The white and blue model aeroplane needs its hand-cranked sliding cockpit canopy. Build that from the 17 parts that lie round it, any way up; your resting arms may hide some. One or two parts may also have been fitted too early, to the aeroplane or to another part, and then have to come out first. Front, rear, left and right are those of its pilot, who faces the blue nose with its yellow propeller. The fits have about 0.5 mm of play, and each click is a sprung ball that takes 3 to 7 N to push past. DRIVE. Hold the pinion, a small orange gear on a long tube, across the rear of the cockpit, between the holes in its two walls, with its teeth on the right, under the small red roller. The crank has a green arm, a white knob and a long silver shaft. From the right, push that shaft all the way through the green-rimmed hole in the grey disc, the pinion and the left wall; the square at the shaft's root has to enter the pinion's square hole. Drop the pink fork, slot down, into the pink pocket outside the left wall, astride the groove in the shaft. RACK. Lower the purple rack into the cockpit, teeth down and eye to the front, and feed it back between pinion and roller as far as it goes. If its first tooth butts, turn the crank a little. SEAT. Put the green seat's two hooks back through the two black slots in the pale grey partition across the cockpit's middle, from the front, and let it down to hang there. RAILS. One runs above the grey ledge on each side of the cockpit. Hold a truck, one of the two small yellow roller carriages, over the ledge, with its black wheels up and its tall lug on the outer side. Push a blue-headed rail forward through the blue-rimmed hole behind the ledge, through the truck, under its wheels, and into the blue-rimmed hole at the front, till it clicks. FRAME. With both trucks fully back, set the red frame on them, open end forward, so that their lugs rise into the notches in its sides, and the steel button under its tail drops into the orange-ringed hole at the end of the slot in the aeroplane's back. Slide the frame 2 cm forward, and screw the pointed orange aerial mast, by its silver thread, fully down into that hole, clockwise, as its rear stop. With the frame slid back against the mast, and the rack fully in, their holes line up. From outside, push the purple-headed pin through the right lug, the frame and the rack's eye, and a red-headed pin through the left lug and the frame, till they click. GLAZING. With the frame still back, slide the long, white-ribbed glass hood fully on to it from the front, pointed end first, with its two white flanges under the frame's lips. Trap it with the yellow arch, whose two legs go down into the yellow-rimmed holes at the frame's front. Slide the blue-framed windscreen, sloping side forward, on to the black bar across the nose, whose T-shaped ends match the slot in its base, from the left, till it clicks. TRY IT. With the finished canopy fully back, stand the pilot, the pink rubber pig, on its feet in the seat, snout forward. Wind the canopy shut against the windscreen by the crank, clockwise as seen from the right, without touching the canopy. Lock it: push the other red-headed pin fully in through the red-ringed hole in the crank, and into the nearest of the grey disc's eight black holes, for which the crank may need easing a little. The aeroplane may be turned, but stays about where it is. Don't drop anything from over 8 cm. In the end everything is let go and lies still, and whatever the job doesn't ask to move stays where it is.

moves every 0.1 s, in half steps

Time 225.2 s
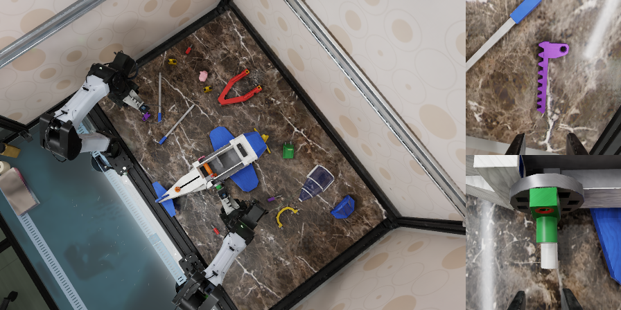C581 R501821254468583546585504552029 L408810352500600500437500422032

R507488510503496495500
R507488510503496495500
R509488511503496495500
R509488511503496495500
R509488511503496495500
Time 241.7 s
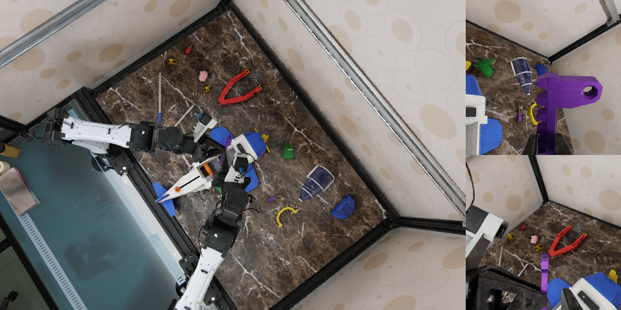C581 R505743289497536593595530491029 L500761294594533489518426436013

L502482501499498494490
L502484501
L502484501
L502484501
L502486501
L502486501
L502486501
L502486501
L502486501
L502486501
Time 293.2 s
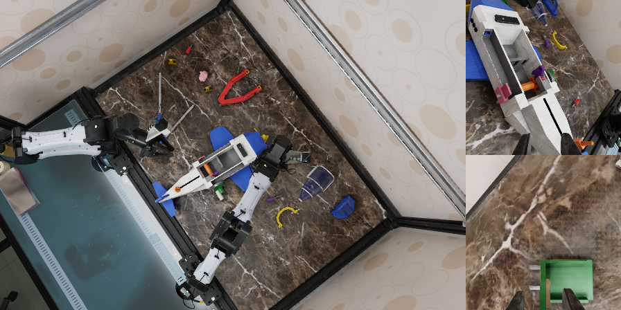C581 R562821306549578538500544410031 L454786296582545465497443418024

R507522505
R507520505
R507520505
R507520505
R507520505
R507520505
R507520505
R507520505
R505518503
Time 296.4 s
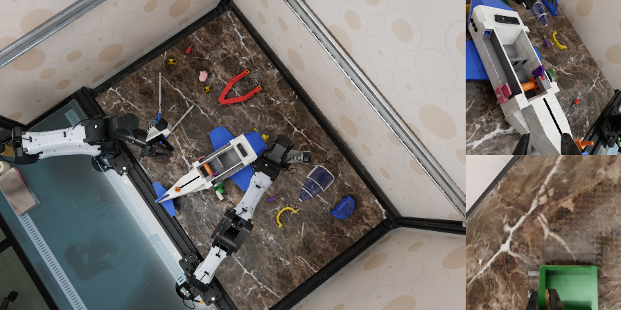C581 R563823307550577539501545411008 L454786296582545465497443418024

R498504496
R498504496
R498504499
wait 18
R500492497
R500482497
R500456497
R500430497
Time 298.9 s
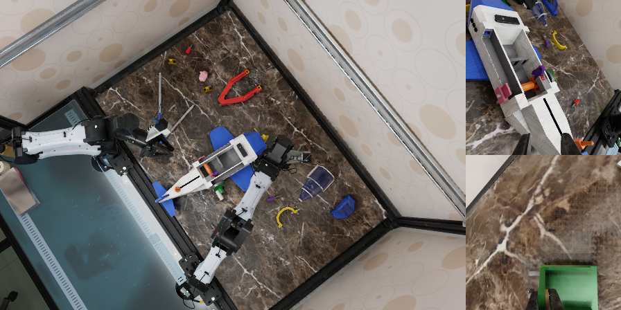C581 R563823306549579537500542409008 L454786296582545465497443418024

R499382502508500496493
R500336507516500492493
R500300507521498488493
R501264508528498485493
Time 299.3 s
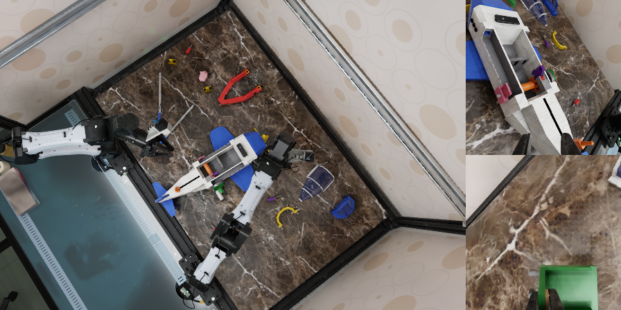C581 R563812306550579536500541409008 L454786296582545465497443418024

R486252510524482480493
R465264504514466478493
R436316501495442479493
R412362506482424480493
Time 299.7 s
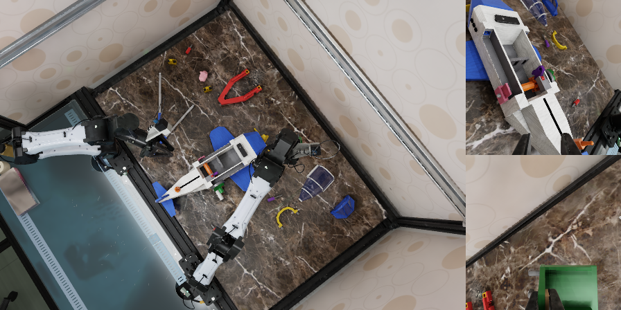C581 R562785307552573545516543411008 L454786296582545465497443418024

R395404506475410480493
R386422504475402480493
R385422499479400478493
R386416494486398478493
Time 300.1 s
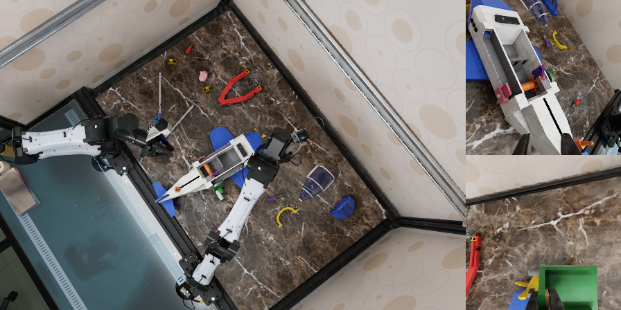C581 R549782307537579549555524420008 L454786296582545465497443418024

R385422492489396477493
R382432489491394479493
R381446488490394480493
R379454487490394483493
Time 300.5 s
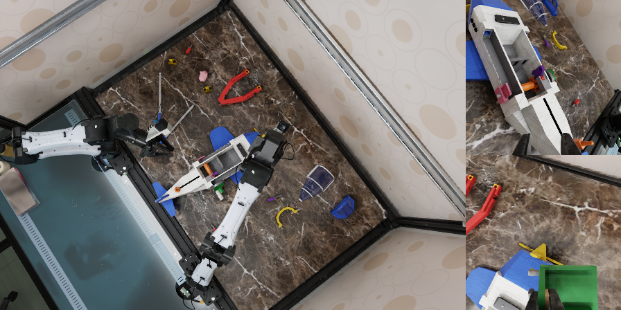C581 R536780306519583552587510452008 L454786296582545465497443418024

R377460483490394483493
R379460480493392485493
R379456477499392487493
R379456473503392492493
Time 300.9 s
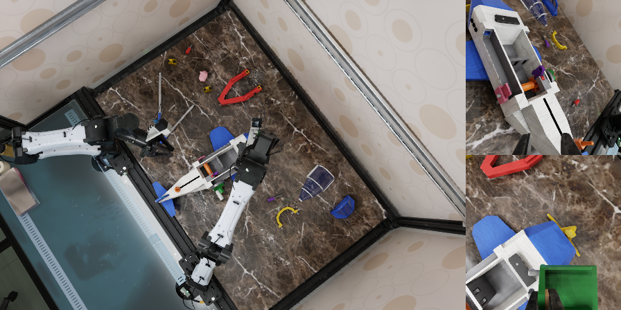C581 R522782303500589546600501497008 L454786296582545465497443418024

R378462467506392495493
R376462463510390500493
R395492469513414502493
R412524471515436506493
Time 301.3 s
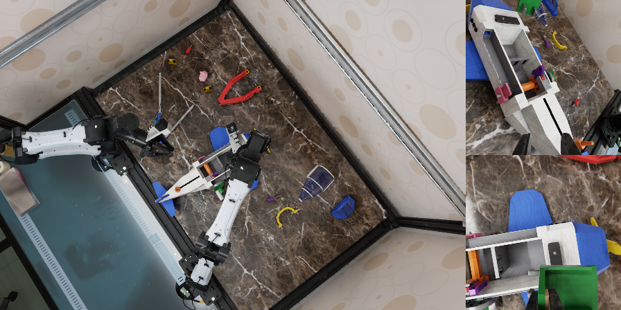C581 R509788298482591537591501541008 L454786296582545465497443418024

R431526475517462507493
R449498495524476505493
R462464515530486502493
R464446519532490503493
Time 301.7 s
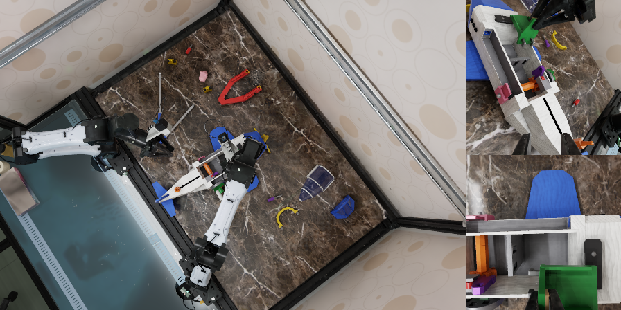C581 R505798293478592533587503550008 L454786296582545465497443418024

R467448516526492504493
R469452509523492506493
R470450508520492507493
R471448506519494508493
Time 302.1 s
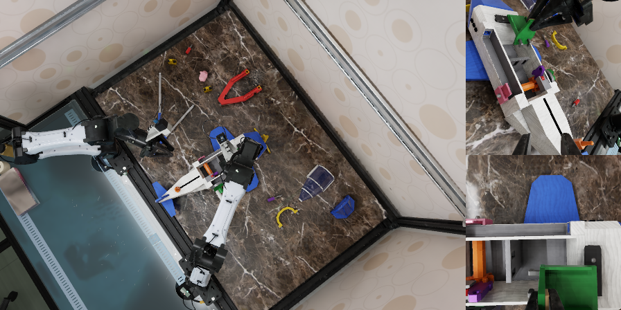C581 R504799294479591535586501550008 L454786296582545465497443418024

R472444505519494508493
R470444503519494508493
R470444503519494508493
R470446503519494508493
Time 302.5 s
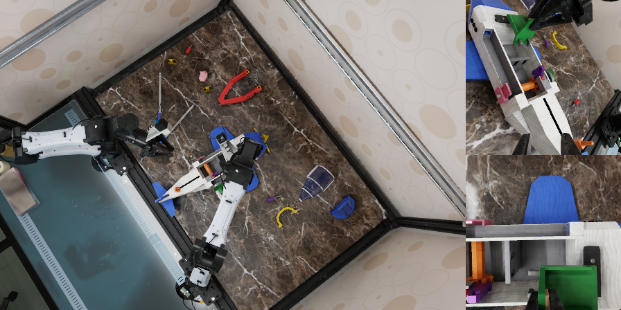C581 R504798294479591536586500550008 L454786296582545465497443418024

R470446503519494508493
R470446503519494508493
R470444503517494510493
R470444503516494509493
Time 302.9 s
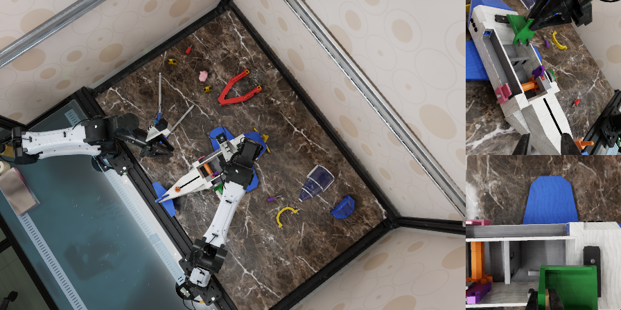C581 R504799294479591536586500550008 L454786296582545465497443418024

R470444503516494509493
R470444503516494509493
R470444503516494509493
R470444503516494509493
R473448503516494509493
R482460502513496507493
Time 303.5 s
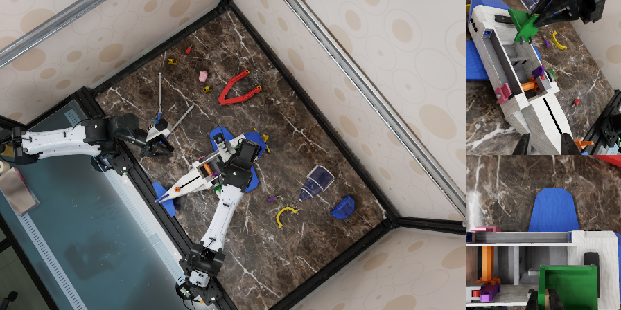C581 R502793295476588540585499552008 L454786296582545465497443418024

R489480502507498505493
R494496501
R496502502
hold
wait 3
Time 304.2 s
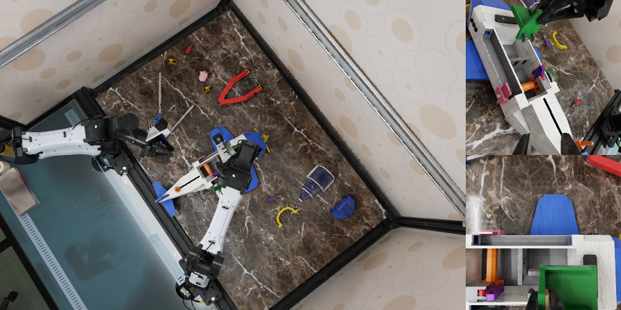C581 R501791295475587542585499552008 L454786296582545465497443418024

hold
hold
hold
hold
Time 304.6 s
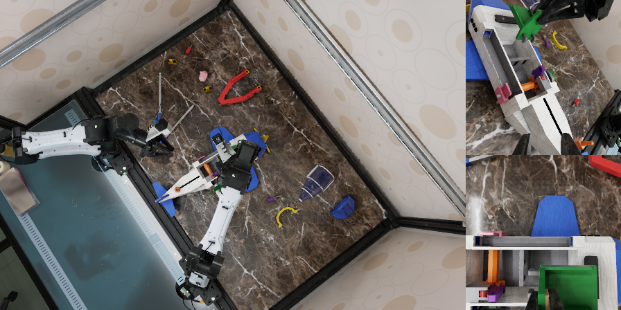C581 R500791295475587542585499553008 L454786296582545465497443418024

hold
R500506500
R499508502
R497514500500500503493
R497520500
R497524498
R498520499
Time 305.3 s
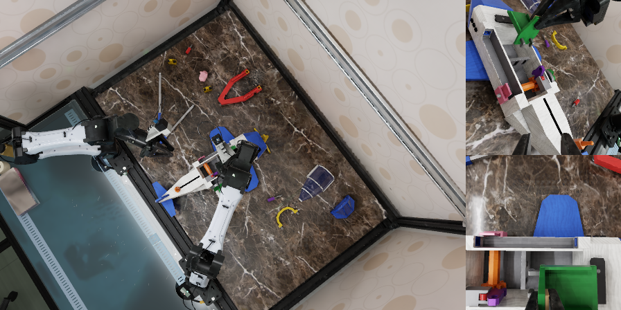C581 R500794295473587541585501553008 L454786296582545465497443418024

R500518500
R499516502
R499512502
R499510502
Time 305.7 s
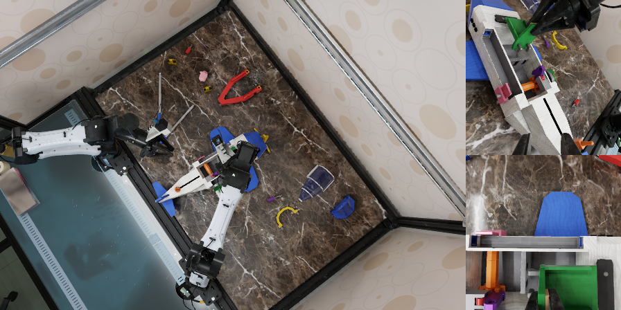C581 R499797295473587541585501553008 L454786296582545465497443418024

R499510502502500501493
R498512499
R498510499
R498516499
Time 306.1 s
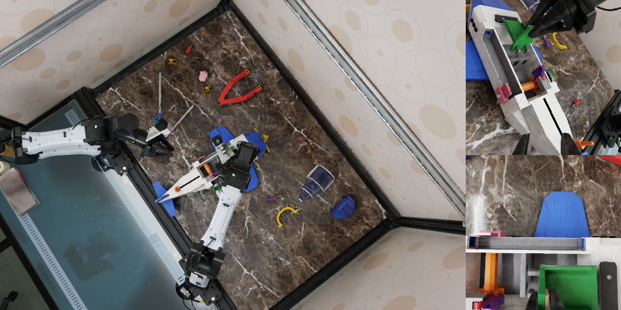C581 R499799295472587541585501553008 L454786296582545465497443418024

R498518499
R498520499502502501493
R498516499
R497514500
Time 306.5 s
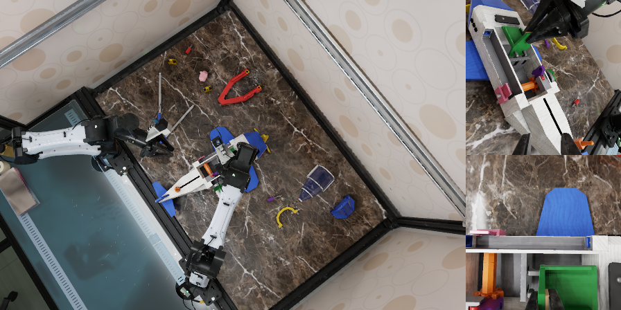C581 R499802294472587541585502553008 L454786296582545465497443418024

R499510502
R499508502503500502493
R500506500
R500506500
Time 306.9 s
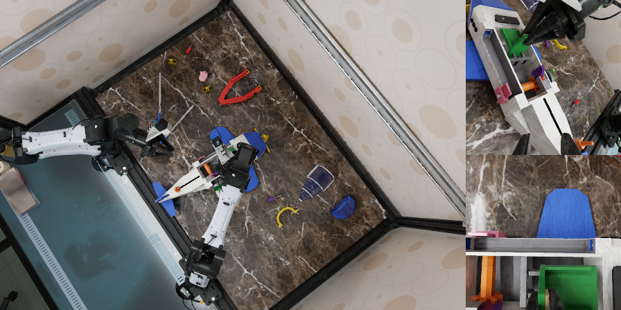C581 R498803295471586541585503553008 L454786296582545465497443418024

R501508498
R502506497
R504502498
R504502498
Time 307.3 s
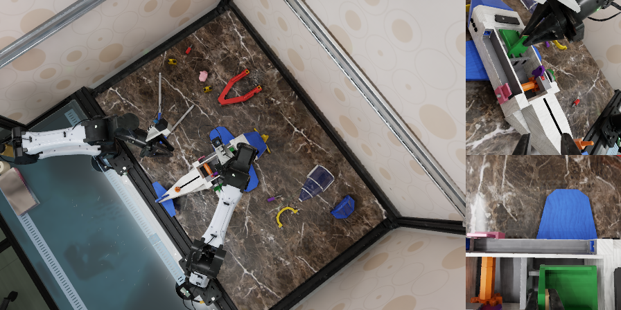C581 R498804295471586542584503554008 L454786296582545465497443418024

R504502498
R504502498
R504502498
R504502498
R504502498
R502502497
R502502497
R502500497
R504498498
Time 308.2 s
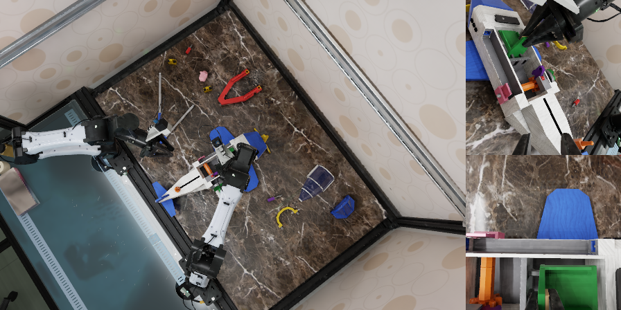C581 R498805295471586542584503554008 L454786296582545465497443418024

R504498498
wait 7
R501496496500502497493
R502494494501504496493
R502496494
R503498495
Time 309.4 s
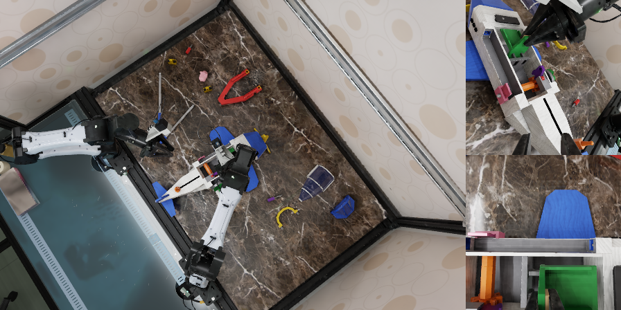C581 R498803294472586543585501553008 L454786296582545465497443418024

R504502498
R504504498
R502504497
R502504497
R502504497
R502504497
R502504497
R504504498
R504504498
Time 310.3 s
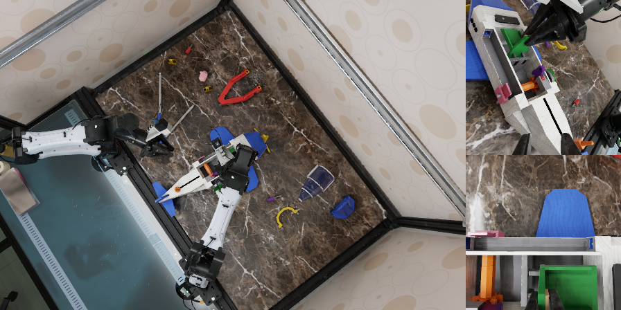C581 R498803294472586543585501553008 L454786296582545465497443418024

R504502498
hold
hold
hold
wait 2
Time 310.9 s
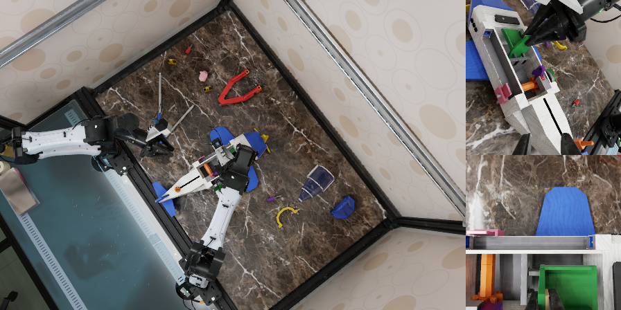C581 R498804294473586543585501552008 L454786296582545465497443418024

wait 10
R498500503
R498500503
R499500504
hold
hold
hold
hold
hold
hold
hold
hold
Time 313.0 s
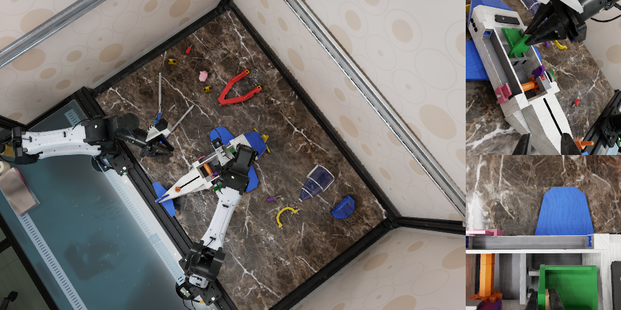C581 R499803294473586543586501552008 L454786296582545465497443418024

hold
R500504500
R500506500
R500506500
R500504500
R500504500
R500506500
R500504500
R500504500
R500506500
R500504500
R500504500
R500504500
R500504500
R500504500
R500504500
R500504500
R500504500
R500504500
R500504500
R500504500
R500504500
R500504500
R500504500
R500504500
hold
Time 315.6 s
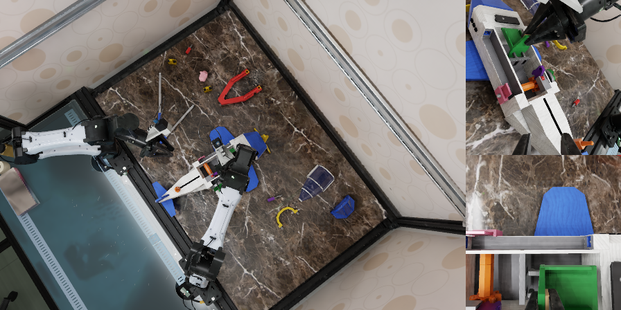C581 R499804294473586543586501552008 L454786296582545465497443418024

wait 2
R498498496
R497496493
R494498491
R491498489
R486498485
R482494484
R477488484
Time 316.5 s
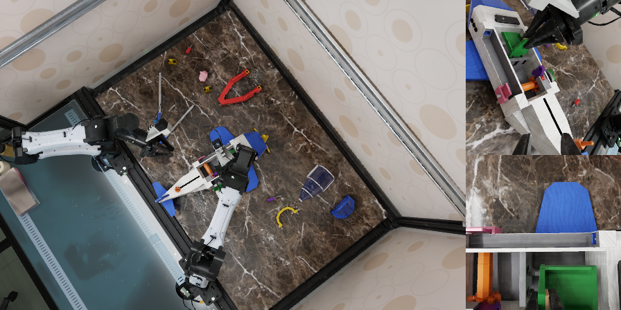C581 R499806293474587542586501551008 L454786296582545465497443418024

R474482484
R471478482
R473482486499496504493
R475484490498496506493
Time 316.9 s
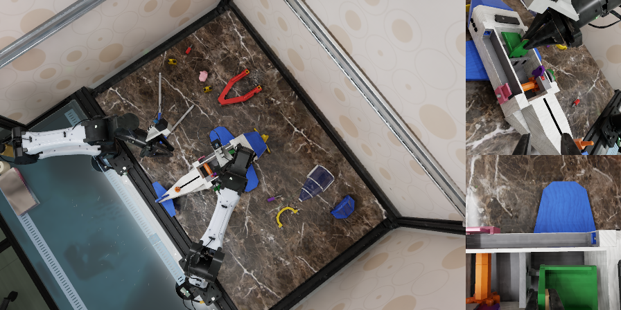C581 R498806293476587543586499551008 L454786296582545465497443418024

R475484490498496506493
R475484490498496506493
R475484490500496507493
R475484490498496506493
R475484490498496506493
R475484490498496506493
R475484490498496506493
R475484490500496507493
R475484490500496507493
R477482491500496507493
R477484491500496507493
R477484491500496507493
R477484491500496507493
R477482491500496507493
R477484491500496507493
R500500500500500500493
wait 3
R500504497
R501508496498498503493
R501506498
R501504498497498505493
R502498501498498506493
R503496502497496508493
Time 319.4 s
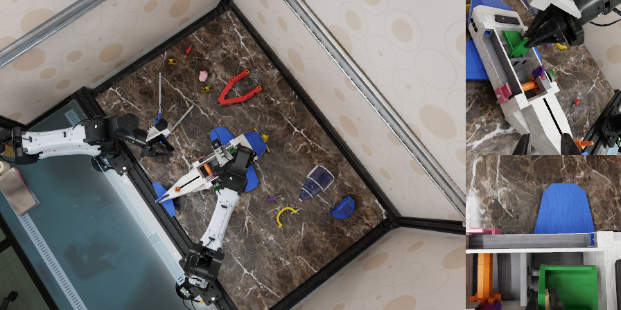C581 R498805293476587543586499551008 L454786296582545465497443418024

R508500503497496508493
R509502504497496508493
R516508504497498508493
R519506508500498507493
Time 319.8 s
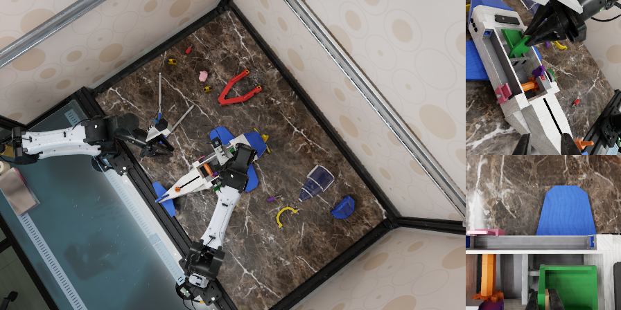C581 R498804294473587541585502552008 L454786296582545465497443418024

R519506508501498506493
R520504510
R517500510
R517498510504500498493
